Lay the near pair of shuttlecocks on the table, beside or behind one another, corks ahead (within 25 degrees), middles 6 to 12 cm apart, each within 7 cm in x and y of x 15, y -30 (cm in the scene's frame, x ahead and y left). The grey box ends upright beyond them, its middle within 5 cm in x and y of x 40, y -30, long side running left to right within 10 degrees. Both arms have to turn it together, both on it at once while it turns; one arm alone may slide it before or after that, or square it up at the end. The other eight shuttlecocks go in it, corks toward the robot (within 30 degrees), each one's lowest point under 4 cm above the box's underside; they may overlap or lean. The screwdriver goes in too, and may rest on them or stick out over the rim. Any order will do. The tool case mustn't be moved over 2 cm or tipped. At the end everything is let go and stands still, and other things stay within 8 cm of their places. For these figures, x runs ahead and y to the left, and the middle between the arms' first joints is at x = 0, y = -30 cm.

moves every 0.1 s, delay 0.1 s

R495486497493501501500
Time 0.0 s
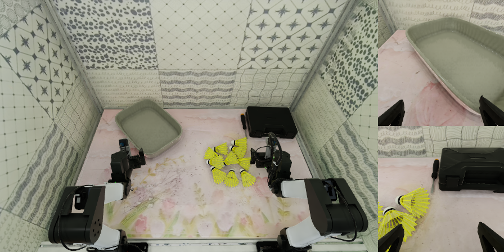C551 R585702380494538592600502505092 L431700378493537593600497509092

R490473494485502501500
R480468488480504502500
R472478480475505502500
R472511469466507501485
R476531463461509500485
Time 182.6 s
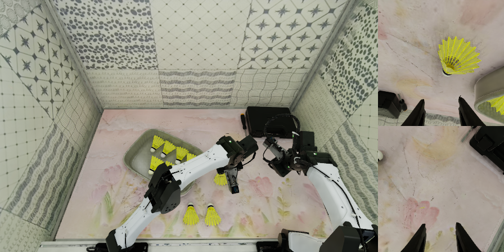C551 R587687354483587546581486557037 L539698354507595530402511486041

L494502498499502504500
L494502498499501503500
L494502498499501503500
L494503497499501504500
L494503497499501504500
L494503497499501504500
L493503497499501504500
L493503497499501504500
L494503497499501503500
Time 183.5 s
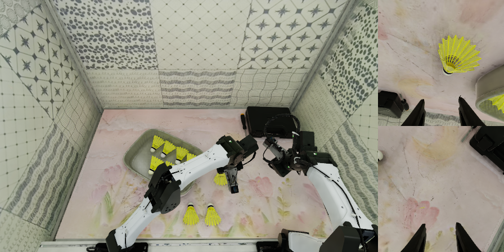C551 R587687354483587546581486557037 L539698354507595530401511488041

L494504497499501503500
L494504497498500503500
L494504497498500503500
L494504497498500503500
L494503497499500503500
L494503497499500503500
L494503497498500503500
L494503497498500503500
L494503497498500503500
L494504497498500503500
L489517502495500498500
L484530507491499493500
L486525506492499493500
L494513514493498485500
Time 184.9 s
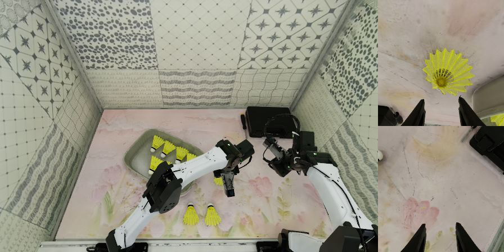C551 R587687354483587546581486557037 L533711353503598521401506486041

L502506516494498479500
L505511510494499481500
L509515508495500485500
L512514506497501489500
L512513504499501492500
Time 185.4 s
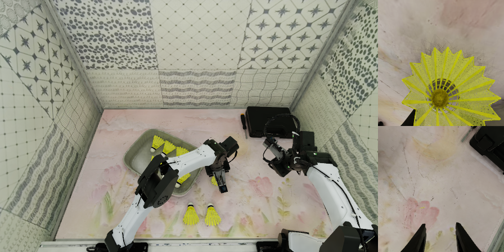C551 R587687354483587546581486557037 L533716359518597517404521482041

L508515501498501495500
L504518500497501498500
L501516498497501499500
L500511497
L499507497498501499476
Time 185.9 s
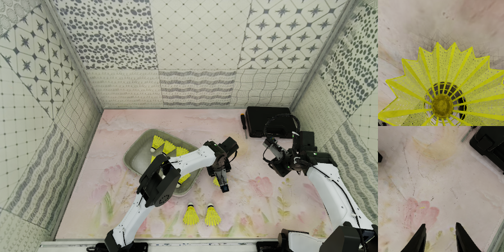C551 R587687354483587546581486557037 L535719359521596517404524483041

L498507497497500499476
L498507497497500500486
L497506496497500500493
L497506496497500500493
L497506497497500500493
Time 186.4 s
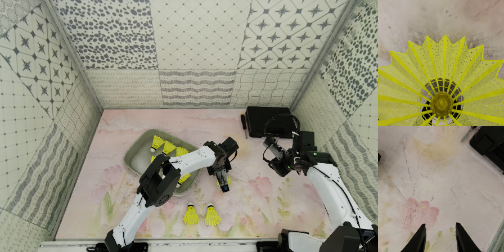C551 R587687354483587546581486557037 L536720360522596518405525483024

L493493492
L489480487
L483463481
L478446476
L479432474
L480428473499499497490
L484450477493476494490
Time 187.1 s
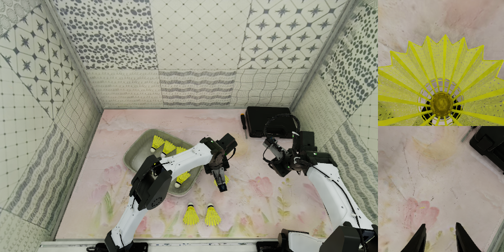C551 R587687354483587546581486557037 L531704355522596518405525483024

L488472484487454491504
L492488490482436488500
L495493493481426486500
L497492495481421485500
L498492496481419484500
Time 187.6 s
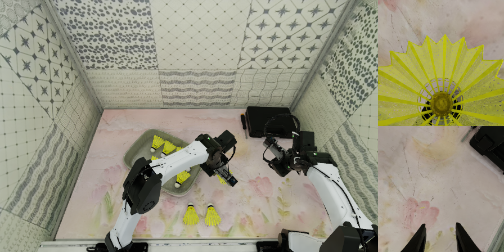C551 R587687354483587546581486557037 L528699352521596517440527425024

L499491496486440488500
L500491497491462491500
L501491497495480494500
L501491498498490496500
L501491498499495497500
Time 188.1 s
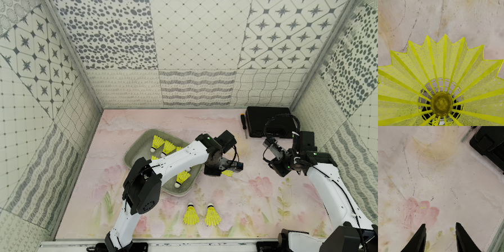C551 R587687354483587546581486557037 L527699351520596517485521403024

L501491498499497497500
L501491498500498497500
L501491498500498497500
L501492498500498497500
L501492498500499497500
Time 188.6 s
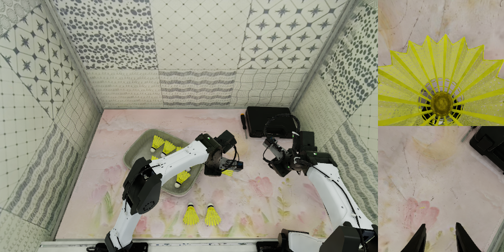C551 R587687354483587546581486557037 L527699351520596517487520403024

L501492497
L501492497
L500492497
L500492497
L500492497
L501492497
L500492497
L500492497
L500492497
L500492497
L500492497
L500492497
L501492498
L501492499
L501495500
